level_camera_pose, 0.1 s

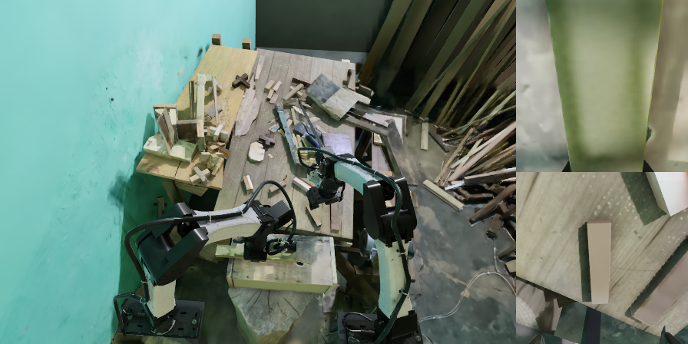R 234 966 523, -6 100 0, 93 5 38, 64. L 5 922 330, -1 100 -1, -6 -1 -100, 33. Camera 1076, 1 83 56, 100 -1 0
R559741381494600500593505538064 L501731332499600499494499400033

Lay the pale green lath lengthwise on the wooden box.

R558741381494600500592505538063 L501730332499600499492499400017
